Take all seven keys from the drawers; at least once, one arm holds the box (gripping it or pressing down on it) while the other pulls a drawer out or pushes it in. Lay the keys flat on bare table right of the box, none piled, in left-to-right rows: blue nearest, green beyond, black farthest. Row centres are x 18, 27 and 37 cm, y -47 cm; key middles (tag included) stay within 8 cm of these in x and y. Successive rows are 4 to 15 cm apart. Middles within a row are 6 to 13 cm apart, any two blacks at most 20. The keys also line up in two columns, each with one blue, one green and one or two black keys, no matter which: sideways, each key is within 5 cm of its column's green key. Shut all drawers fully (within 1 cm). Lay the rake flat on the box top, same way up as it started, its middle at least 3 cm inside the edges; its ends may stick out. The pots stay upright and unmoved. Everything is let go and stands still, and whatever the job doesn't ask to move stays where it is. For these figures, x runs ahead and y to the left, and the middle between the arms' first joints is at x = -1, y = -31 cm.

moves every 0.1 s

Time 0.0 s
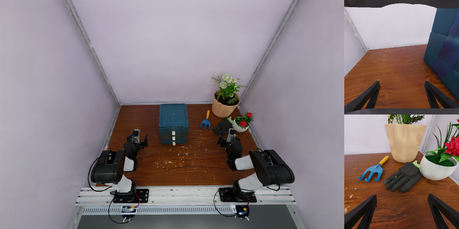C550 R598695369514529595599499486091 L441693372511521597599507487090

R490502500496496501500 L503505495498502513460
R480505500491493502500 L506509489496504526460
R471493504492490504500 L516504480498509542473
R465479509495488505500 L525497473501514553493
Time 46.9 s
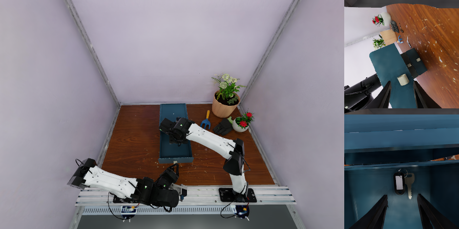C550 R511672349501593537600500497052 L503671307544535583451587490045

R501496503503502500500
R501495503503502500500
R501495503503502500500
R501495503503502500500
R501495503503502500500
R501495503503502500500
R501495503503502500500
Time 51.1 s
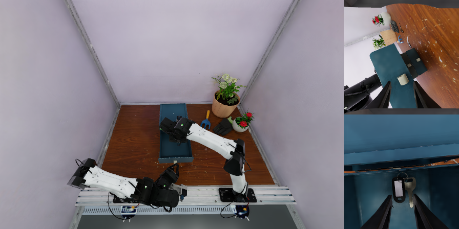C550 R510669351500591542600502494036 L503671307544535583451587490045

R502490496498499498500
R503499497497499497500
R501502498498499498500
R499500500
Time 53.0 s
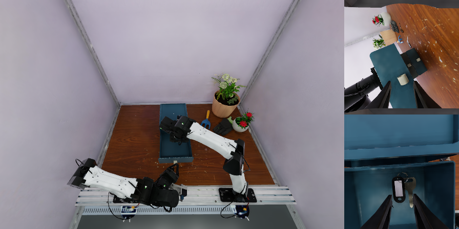C550 R512668349502592539600499496036 L503671307544535583451587490045

R507473494503495508500
R510468495505495510500
R510466496506495511500
R513467499506497513500
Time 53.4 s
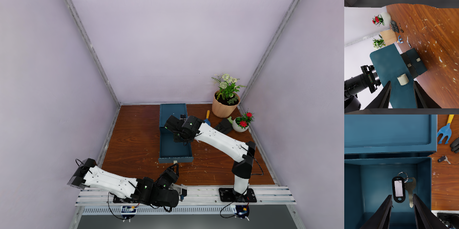C550 R516661346495591541600505501036 L503671307544535583451587490045

R516467503506499514500
R523471508506503515500
R528474510506506516500
R534484515505508516500
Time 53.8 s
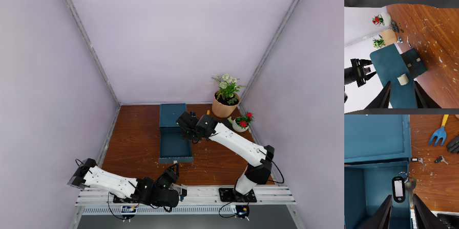C550 R525656347488589545599516496036 L503671307544535583451587490045

R537492520505510516500
R538510528504510513500
R537523533504510511500
R531538537502508508500 L499500516
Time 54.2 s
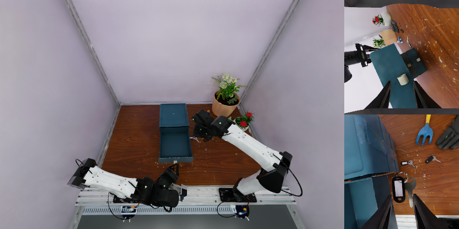C550 R543664353489589545596521481036 L504671308544535583451586490045

R526546540502506508500 L499500532
R525549542503505506500 L499500546
R528552544504506504500 L504498547500504499500
R524557542503504496500 L507497547501506499500
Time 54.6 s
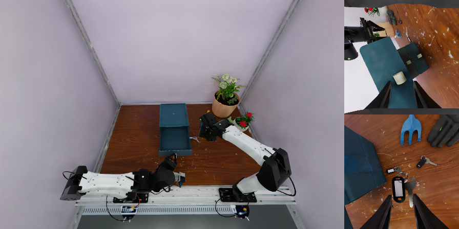C550 R556684361495591541593519469036 L500672323538537585451586485045

R520564539502503489500 L510496546501508499500
R506559532502499486500 L511495546502509499500
R499551526503497485500 L512495547502509498500
R496537518504496489500 L512495547502509498500
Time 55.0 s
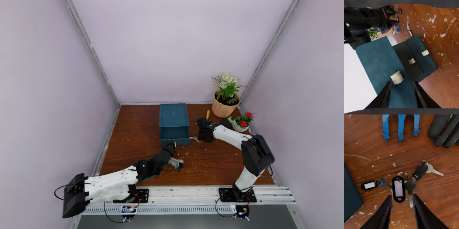C550 R559706367508593535594504467036 L499673340538538584450585484045

R495529510503496493500 L513493547503509497500
R497519506503497496500 L513491539503508497500
R498512507504499498500 L513491531503508498500
R498509507504499499500 L513491521502508498500
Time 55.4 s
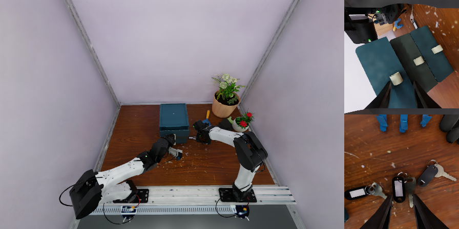C550 R559712368511593535595500469036 L499673354539537584450585485045

R498508507504499499500 L512491516502508498500
R498506506503499499500 L510492515502507498500
R499504505503499499500 L509492515502505498500
R499502504503499499500 L508492511502504498500
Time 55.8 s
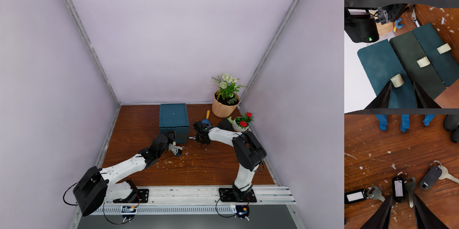C550 R559714368512593535595500469036 L500673358541538583450585486045

R499501504503499499500 L508492506502504498500
R499501503 L507492503502504498500
R499501503 L506492503502503498500
R499501503 L505492503502503498500
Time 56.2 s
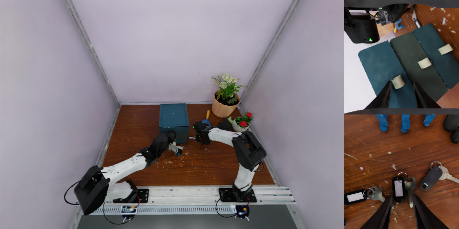C550 R559714369512593536595500469036 L501673359542538583450585486045

R499501503 L505492503502503498500
R499501503 L505492503502503498500
R499501503 L505492503502502498500
R500501502 L505492504502502498500
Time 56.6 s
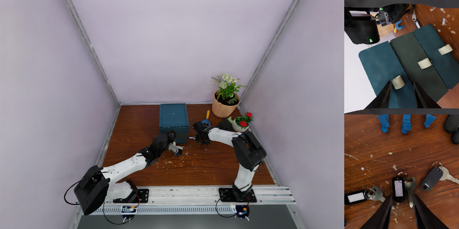C550 R558714369512592537595500470036 L501674359542538582450585486045

L504492504502502498500
L504492504502502498500
L504492503502502498500
L504492503502502498500
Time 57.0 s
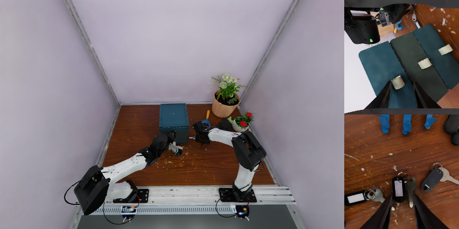C550 R558714369512592538595500470036 L501674359543538582450586486045

L504491503502502498500
L504492503502502498500
R500500500500500500514 L501489495502502498500
R500500500500500500513 L498487487502502498500
R500500500500500500508 L495491480502502498500
